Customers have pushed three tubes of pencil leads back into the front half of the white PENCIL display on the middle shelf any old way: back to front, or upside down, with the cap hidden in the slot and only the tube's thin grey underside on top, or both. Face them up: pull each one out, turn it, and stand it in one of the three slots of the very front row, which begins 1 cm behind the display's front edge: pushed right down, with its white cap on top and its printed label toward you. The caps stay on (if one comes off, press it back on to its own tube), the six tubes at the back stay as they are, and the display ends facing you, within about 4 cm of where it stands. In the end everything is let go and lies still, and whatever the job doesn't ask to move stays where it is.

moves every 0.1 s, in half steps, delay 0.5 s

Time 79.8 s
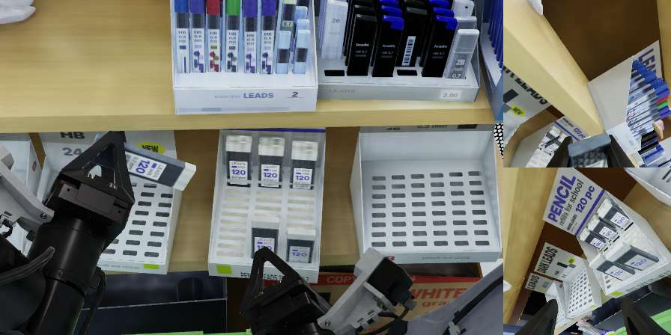C548 R509648349476512596546589501062 L469618361518489598547414482032

R482478511492492559500 L536488512499504471500
R479488503496488538500 L521482510500502478500
R478494496496486522500 L511478506501502482500
R476500496498486512500 L507480505500500486500
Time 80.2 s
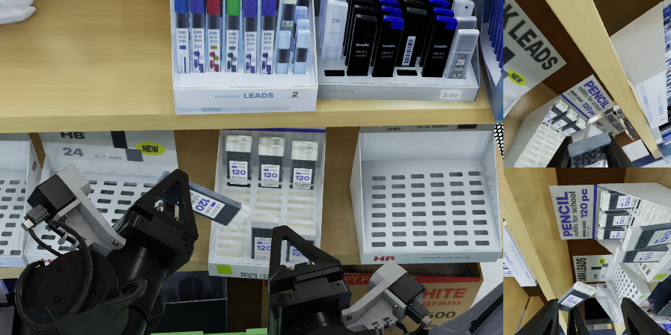C548 R510641350473504596494600494062 L483631362525496597550415484032

R476502496499486506500 L507480505500500486500
R476502496499486504500 L507480505502500488500
R480502497499488504500 L506484503502500490500
R484504497500490502500 L504490503
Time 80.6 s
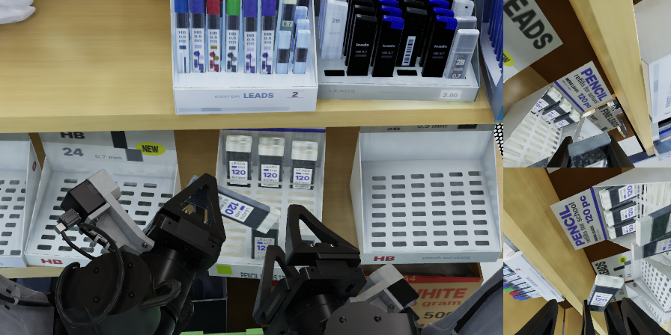C548 R511637353476501597466594491062 L489633363528496596543411484032

R488504498500494500500
R492504499
R498502500
L500504500
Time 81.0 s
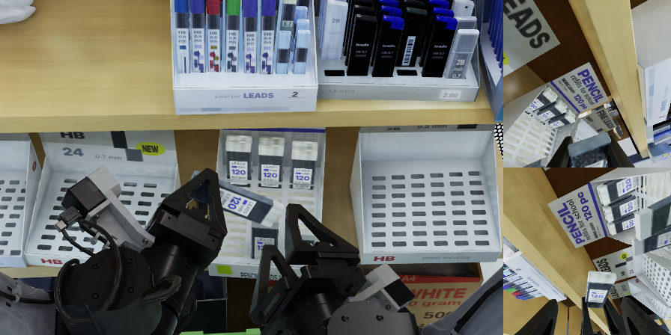C548 R509637352474500597463592490062 L489631364528495596539409484032

hold
hold
hold
R502502514498502502500
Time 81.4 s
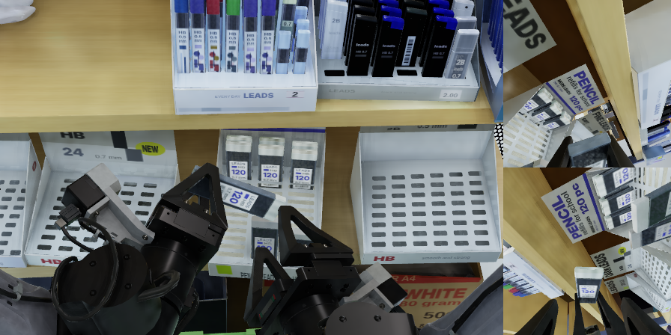C548 R508637352470500595463592488062 L490630364528494596537408483032

R501502529497504506500
R498502534495504505500
R493500531495500505500
R486498524
R482492521
R481486519499496506500
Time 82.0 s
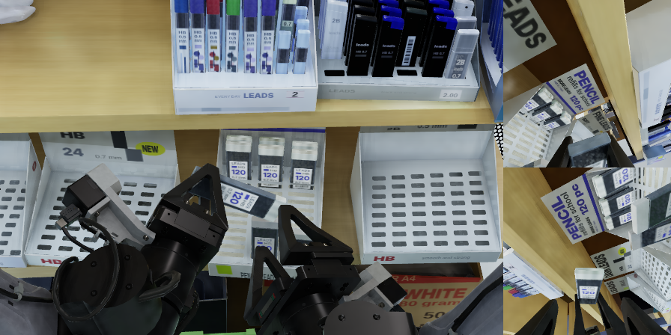C548 R508638353471501596462592488062 L490630364528494596537409483032

R481486519
R482488511
R485490506
R486492500500498502495
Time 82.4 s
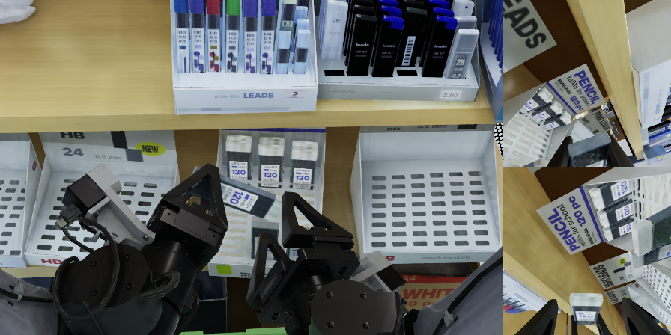C548 R509640359474503596462592487062 L490630364528494596537409483032

R488492500500498502495
R490492500500500502492
R490492500500500502492
R492494501502500500492
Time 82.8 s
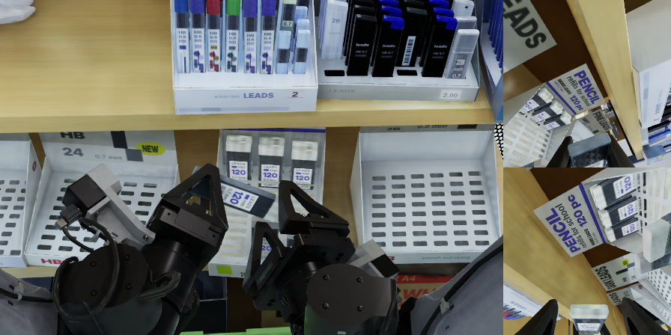C548 R508639362473502596460591487062 L490630364528494596537409483032

R496498499500500500492
R498500500500500500492
R500496500500500500492
R500496500500500500492
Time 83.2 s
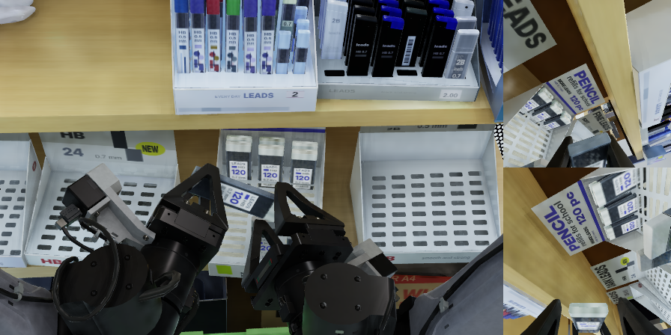C548 R507639362473502596460591486054 L490630364528494596537409483032

R500498500500500500492
R500496500500500500492
R500496500502500502492
R500498498502500502492
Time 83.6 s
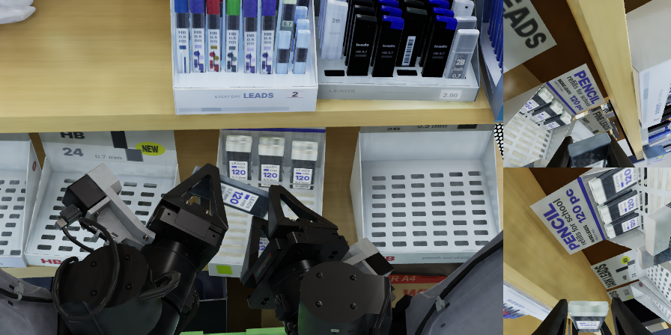C548 R506638362473502596460591486042 L490630364528494596537409483032

R500498498500500502495
R500498498500500500495
R502498500502500500506
hold
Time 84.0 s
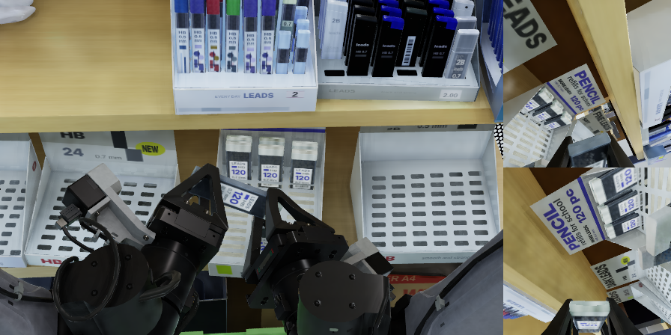C548 R506638362473503596460591486032 L490631364527494596537409484032

hold
hold
L500502500500500500522
L500502500500500500522
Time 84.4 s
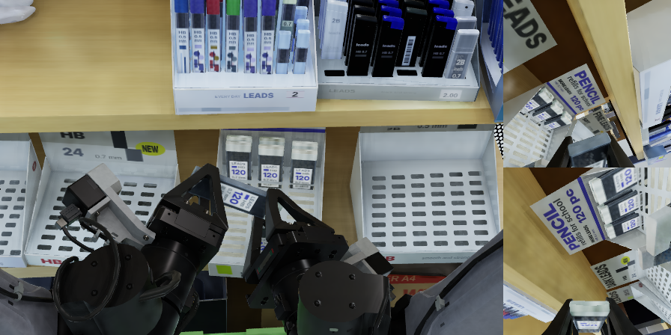C548 R506638362473503596460591486032 L490631364527494596537409484032

L500502500500500500514
R500506500
R500508500
R500508498
R502506498 L497502483
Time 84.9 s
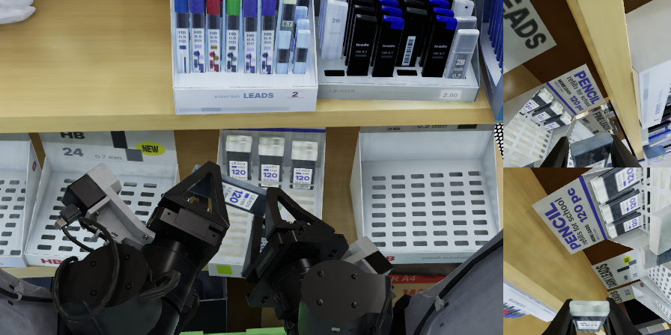C548 R506638362473502596459590487032 L490630364527494596537409483046

R502506500 L491502468
R502506500 L472496461500498502500
R502506500 L456488458499494504500
R499506496501500482500 L429466478501494506506
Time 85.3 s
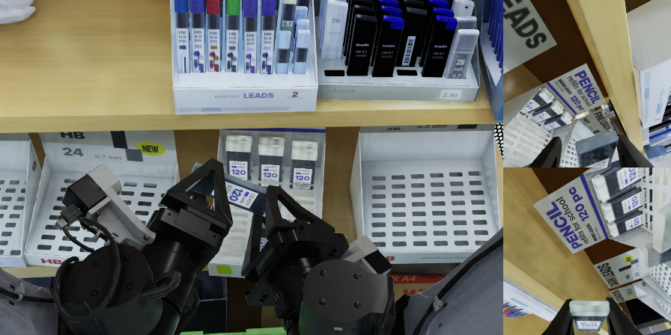C548 R506637362473501596459590487032 L490631364527494596537409483053

R495506495501500468500 L416456494502496513506
R486508489504500440500 L413456507503500521507
R476502486506500420500 L427464514501504531500
R465494480505496414500 L440476518501508543500
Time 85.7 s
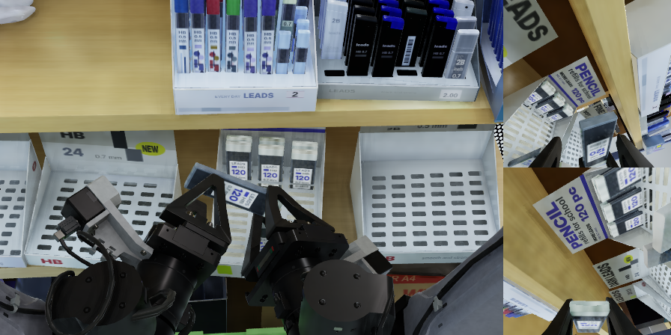C548 R506637362473501596459590487032 L489632360531494595538409482053

R469496480503498409500 L451476516500512549500
R481504482500498405500 L466474510498516544500
R489508484501498401500 L475480504497518540500
R496506487501498397500 L494500497494516534500
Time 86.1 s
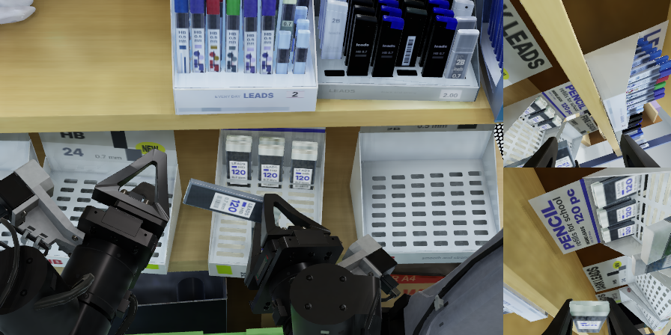C548 R505641362472506596476596487032 L475620358529490595529406481061

R500506488502496393500 L503508494496514526500
R503512494502494385500 L507506493497510518500
R507514497503492379500 L501494494499506508500
R510510502501490376500 L495484495
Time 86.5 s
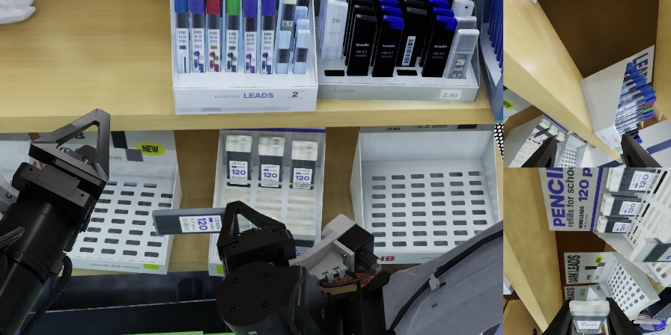C548 R498641359472517595516598487032 L464612361531491595538410479062

R513506506501488376500 L492478497
R516504515503490377500 L492478497
R516502523505492377500 L494486499
R519504534506496383500 L498494502
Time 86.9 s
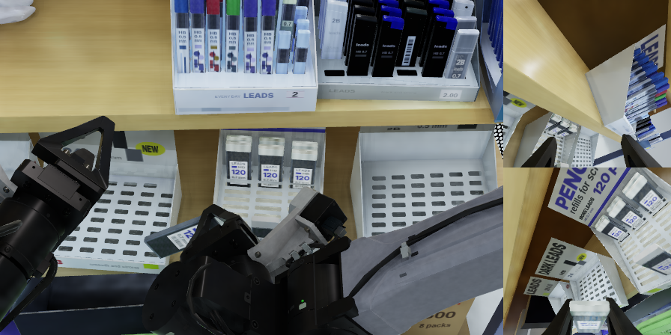C548 R493640358480529594558581487032 L464614361537499593548415479062

R522500540509500390500
R526500547511500413500
R526498551511500435500
R523484541513498458500
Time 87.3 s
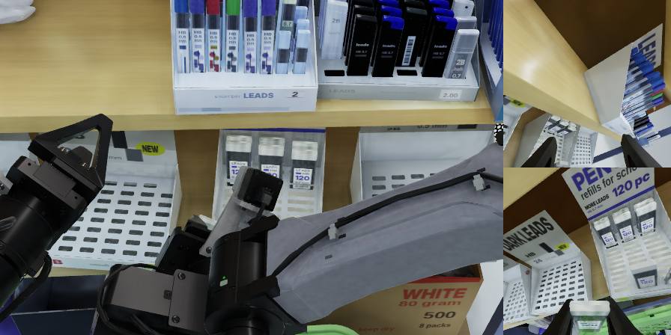C548 R490643358492538592592539491032 L464613361538499592548415479062

R515474529515498474500
R508474514515498482500
R504476511514498488500
R505476509514498490500
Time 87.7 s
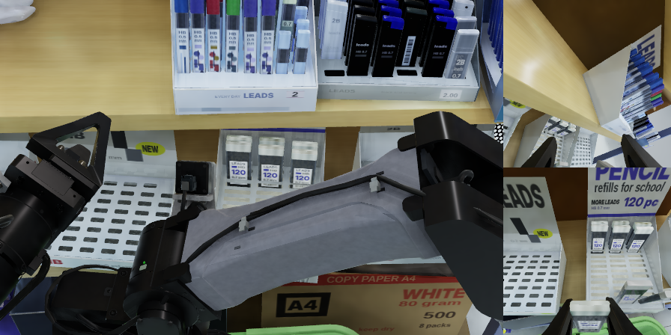C548 R490648363509540591600495492032 L464612361538498592548415479062

R505476509514500490500
R503478507514500492500
R503484505509500493500
R502488502507500497500
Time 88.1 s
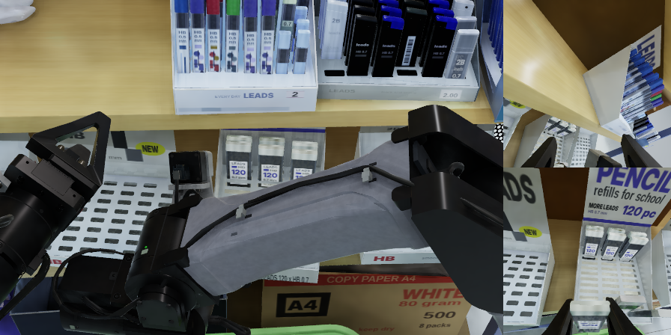C548 R492649366513539591599485493032 L464612361538498592548415479062

R500490502
R500494502
hold
hold
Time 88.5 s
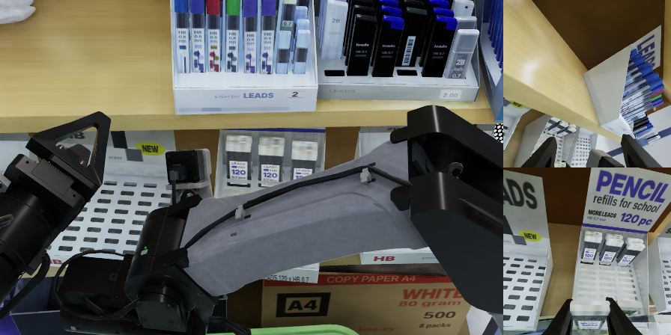C548 R492647367514535593598482493032 L464612361538498592548415479062

hold
R500502502
R499504504
R499508506
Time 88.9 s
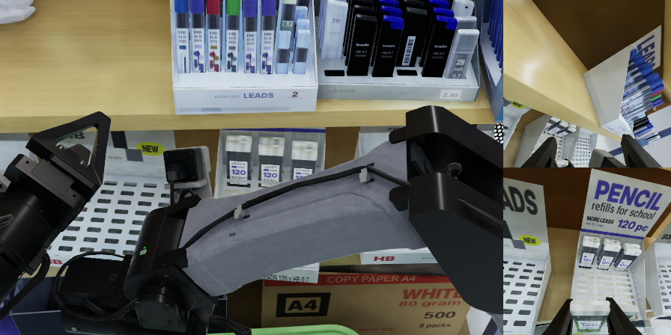C548 R493646368514532594598480492032 L464612361538498592548415479062

R501510508
R501510508
R501510506
R501510504
R502510502
R502510502
R504508503
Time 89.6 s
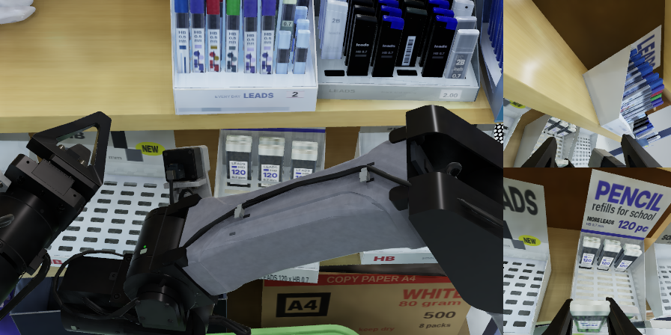C548 R493646368514532594598480492032 L464612361538498592548415479062

R504506501
hold
hold
hold
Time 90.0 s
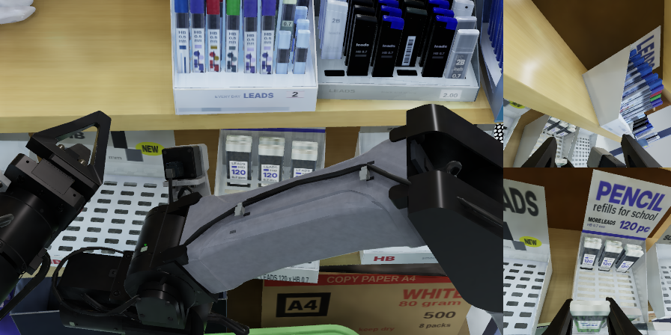C548 R492646368514532594598481492032 L464612361538498592548415479062

hold
R502502500
R504506503500500498500
R503508505
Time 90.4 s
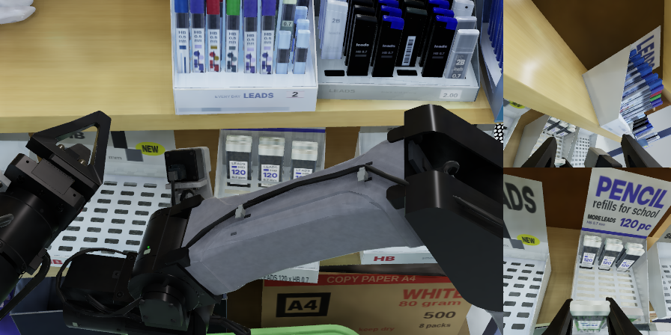C548 R493647369514532594598481492032 L464612361538498592548415479062

R501506508
R499504508
R499504508
R499506508
R499506508
R497506506
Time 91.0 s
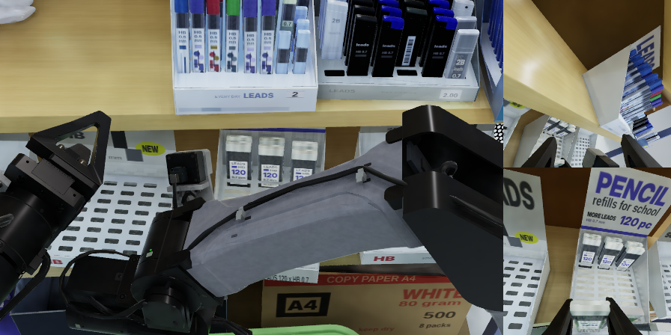C548 R493648369514532594598480492032 L464612361538498592548415479062

R493504505
R489504502
R487504502
R491508503
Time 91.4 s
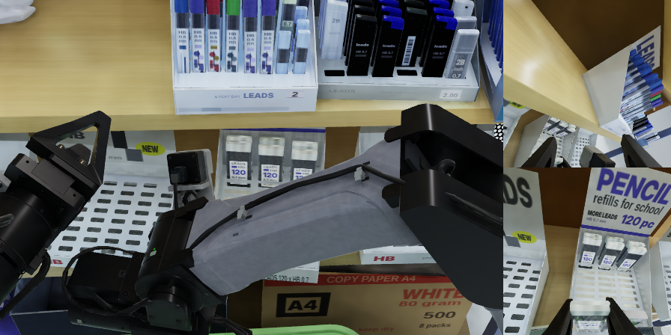C548 R493650370514532594598479492032 L464612361538498592548415479062

R493512503
R493512503
R494512501
R496514501
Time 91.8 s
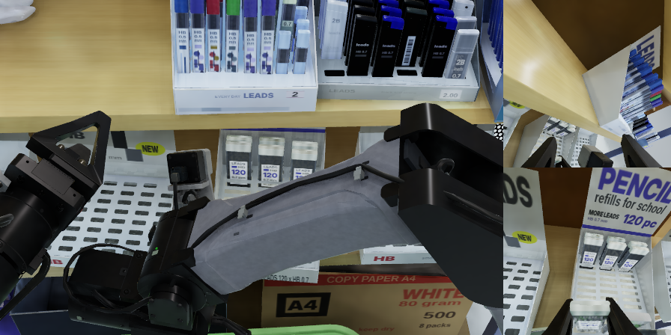C548 R493650371514532594598480492032 L464612361538498592548415479062

R496514501
R496514501
R496512501
R498512502
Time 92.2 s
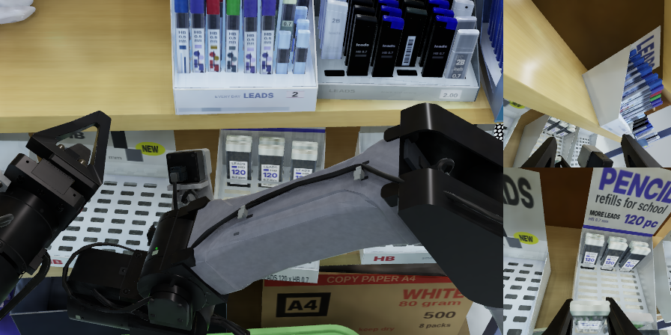C548 R493650371514532594598481492032 L464612361538498592548415479062

R498506502
hold
hold
hold
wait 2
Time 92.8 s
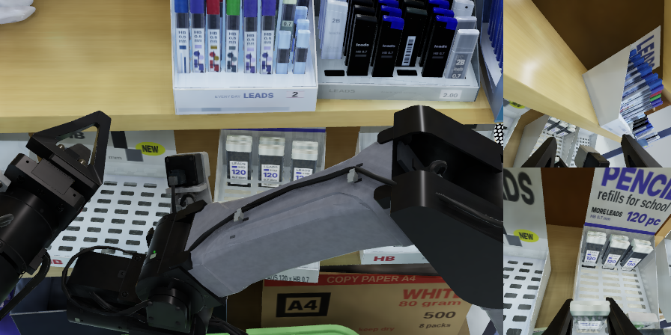C548 R492651371514532594598480492032 L464612361538498592548415479062

R504502501501500508500
R508504499502500514500
R513508498503500521500
R515502496504498525500
R515502496501498529500
R513502496499498528500
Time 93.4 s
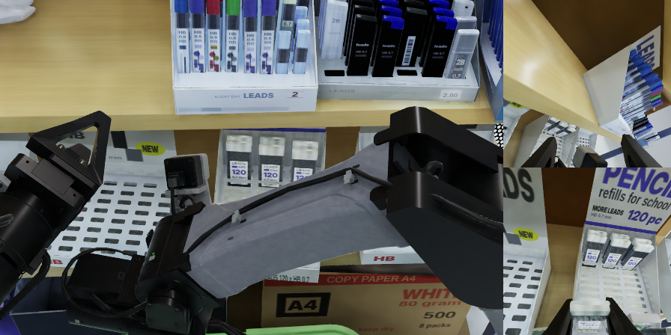C548 R492652371514532594598480492032 L464612361538498592548415479062

R507502497498498524500
R502502498499498520500
R498498498499498516500
R498498498498498514500
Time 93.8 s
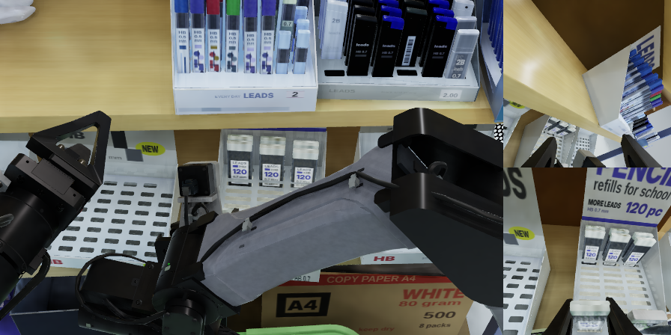C548 R494655371512530595599487492032 L464612361538498592548415479062

R498498498496498511500
R500498498496498511500
R500498498496498511514
R500498498496500511507
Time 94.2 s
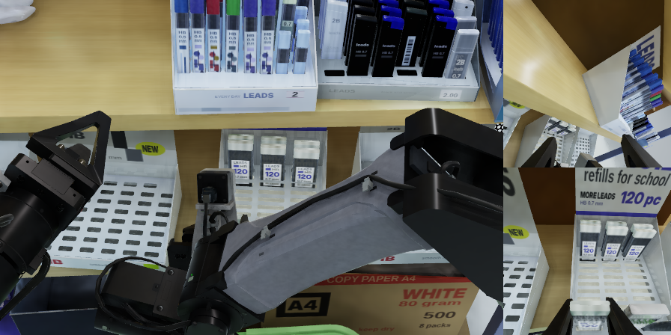C548 R496656371510530595599493492032 L464612361538498592548415479062

R498494498496500510500
R496488497499500508500
R496486497501500506500
R498490498
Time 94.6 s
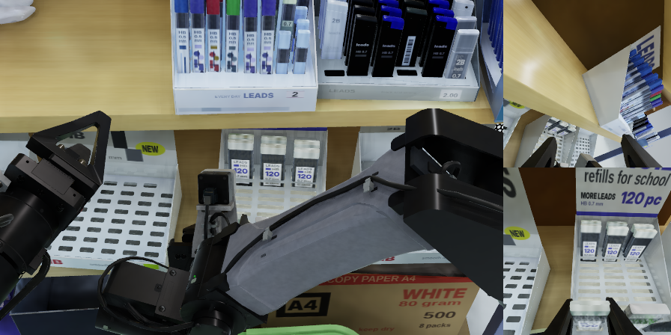C548 R496657371509530595600494492034 L464612361538498592548415479062

R498496498
hold
hold
hold
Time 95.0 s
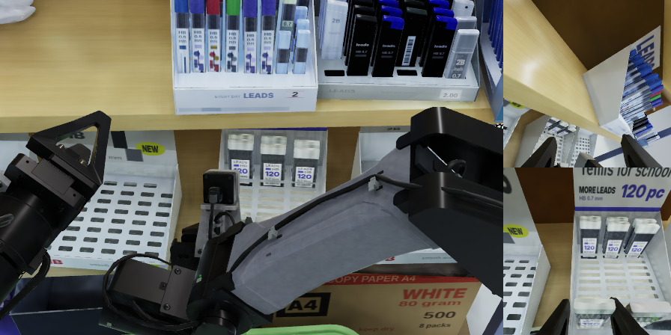C548 R496657371508532594600496493039 L464612361538498592548415479062

hold
R500488500
R500476500
R500466500
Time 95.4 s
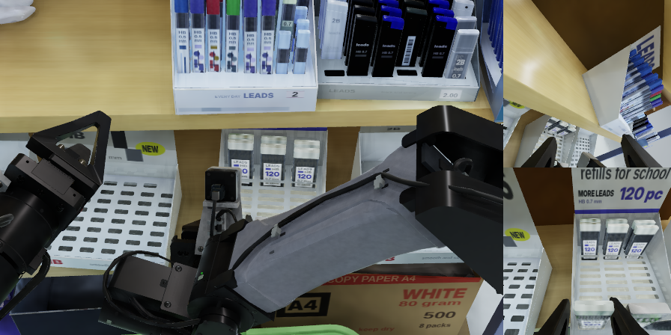C548 R496656371508532594600498492039 L464612361538498592548415479062

R500456500
R499454492
R501458484
R504470466
R507478446501498494500
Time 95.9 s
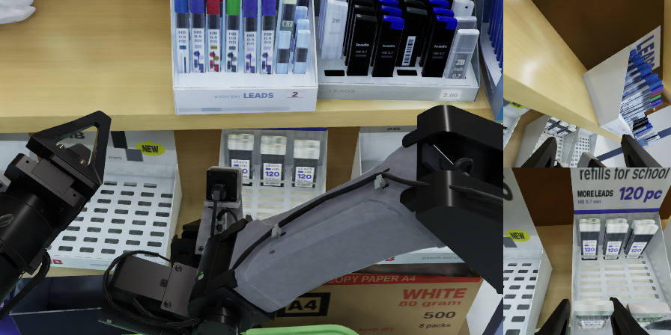C548 R496656371508532594600499492039 L464612361538498592548415479062

R532490445499498494495
R557502451499498492495
R581510465498500489492
R594516472498500489492
